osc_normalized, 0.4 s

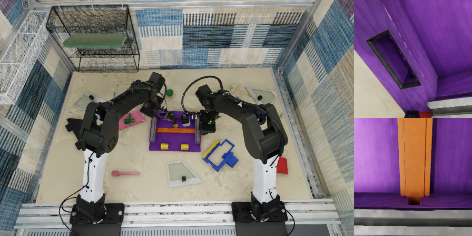R 345 -120 29, -2 15 -99, 100 -5 -3, 31. L 445 110 44, 25 0 -97, -84 49 -21, 0. Camera -102 -11 898, 51 1 -86, -1 -100 -2

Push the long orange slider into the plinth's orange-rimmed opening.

[0.005, -0.015, 0.113, -0.005, -0.004, -0.007, 0.30, 0.090, 0.133, 0.068, -0.222, 0.057, 0.259, 1.00]
